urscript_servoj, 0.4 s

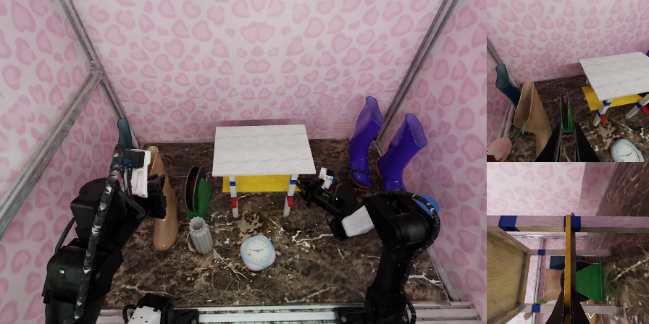R joints 12 111 33 79 -34 90, 410 -121 146, 70 72 1, 0 1 -100, 5. L joints -12 44 77 -52 0 0, 229 256 416, 92 -19 -34, -20 -98 -1, 15. Camera -119 55 892, 64 1 -77, -1 -100 -2
servoj([0.2146, 1.9336, 0.5784, 1.3737, -0.5878, 1.5667]) # right
rq_move(242) # right
servoj([-0.2015, 0.7684, 1.3425, -0.9115, -0.0065, 0.0036]) # left
rq_move(214) # left

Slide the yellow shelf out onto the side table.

servoj([0.1218, 1.8342, 0.5695, 1.2578, -0.7151, 1.5567]) # right
rq_move(255) # right
rq_move(213) # left
